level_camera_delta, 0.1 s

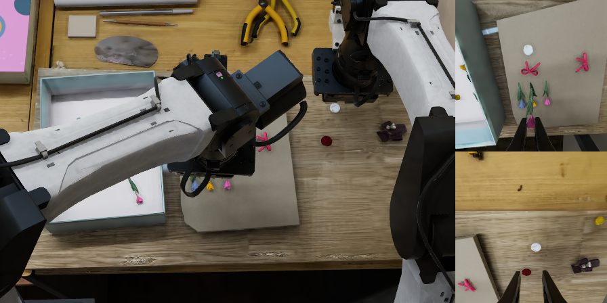R 206 795 370, 1 100 3, 100 -1 1, 26. L 20 762 258, -1 99 14, 100 2 -4, 11. Camera 851, 5 94 33, 100 -6 0

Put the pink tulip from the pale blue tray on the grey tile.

R507520507500498500499 L545509492506484499496
